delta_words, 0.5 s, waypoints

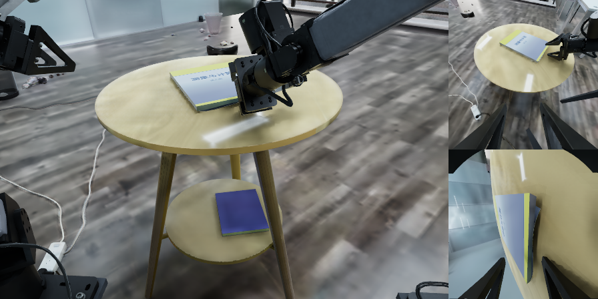R 29 254 646, -30 53 79, 21 85 -49, 60. L -269 138 497, 52 56 64, 81 -8 -59, 55. Camera 290, -2 52 85, 100 3 0

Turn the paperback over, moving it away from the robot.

R right 21 up 71 near 66 tipaway 3 ccw 13 tipright 18 open 28 L right 0 open 1
